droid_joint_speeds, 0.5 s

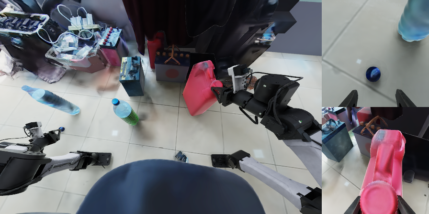R joints 23 62 67 -34 -3 -1, 316 -251 324, 77 40 -49, 45 -89 -2, 47. L joints 80 81 35 -18 38 50, 146 658 67, 66 23 -72, 34 -94 2, 54. Camera 51 -4 725, 38 1 -92, 1 -100 -1

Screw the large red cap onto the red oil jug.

[0.54, 0.19, 0.18, -0.26, 1.08, 0.75, 0.51, 0.00, 0.00, 0.00, 0.00, 0.00, 0.00, 0.42]
